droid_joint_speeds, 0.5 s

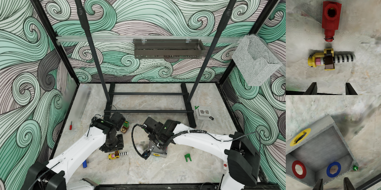R joints 56 105 76 -51 9 -83, 236 -10 92, 24 7 -97, 65 73 21, 25. L joints -25 77 52 -63 1 -36, 196 207 101, 3 -3 -100, 18 -98 4, 37. Camera -52 74 844, 63 -1 -78, -1 -100 1

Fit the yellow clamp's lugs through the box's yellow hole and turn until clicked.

[-0.30, -0.14, -0.25, 0.25, -0.41, 0.29, 0.79, 0.00, 0.01, 0.00, 0.00, 0.00, 0.00, 0.61]
